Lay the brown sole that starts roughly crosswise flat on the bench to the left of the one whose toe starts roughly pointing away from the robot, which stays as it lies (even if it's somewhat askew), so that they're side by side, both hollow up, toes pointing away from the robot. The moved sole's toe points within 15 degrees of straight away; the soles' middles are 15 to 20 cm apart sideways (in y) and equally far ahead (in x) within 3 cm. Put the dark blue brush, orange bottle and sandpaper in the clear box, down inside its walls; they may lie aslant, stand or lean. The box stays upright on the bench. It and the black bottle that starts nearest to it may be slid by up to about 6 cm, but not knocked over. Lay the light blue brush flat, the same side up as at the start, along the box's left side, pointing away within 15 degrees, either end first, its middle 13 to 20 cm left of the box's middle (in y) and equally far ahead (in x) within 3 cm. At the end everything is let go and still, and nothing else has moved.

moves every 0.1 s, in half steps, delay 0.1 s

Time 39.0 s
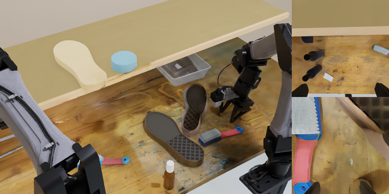C539 R565707472466593484456499590056 L414637387476590537585501552092

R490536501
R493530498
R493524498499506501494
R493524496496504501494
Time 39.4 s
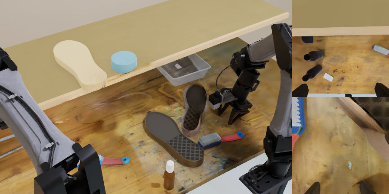C539 R565709473466593486457498590054 L414637387476590537585501552092

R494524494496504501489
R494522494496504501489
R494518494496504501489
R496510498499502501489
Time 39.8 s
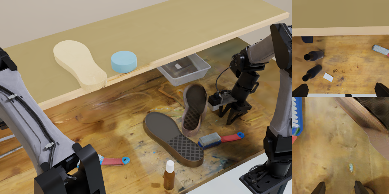C539 R564711472465592484458500591038 L414637387476590537585501552092

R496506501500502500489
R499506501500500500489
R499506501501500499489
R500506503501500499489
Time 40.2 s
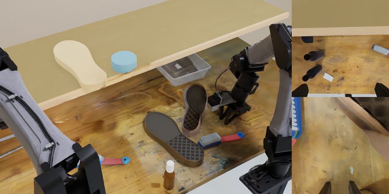C539 R564711472465592484459500591024 L414637387476590537585501552092

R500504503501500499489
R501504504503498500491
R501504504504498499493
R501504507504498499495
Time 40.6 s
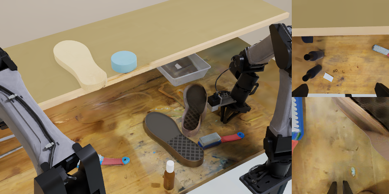C539 R564711471464592483459501591006 L414637387476590537585501552092

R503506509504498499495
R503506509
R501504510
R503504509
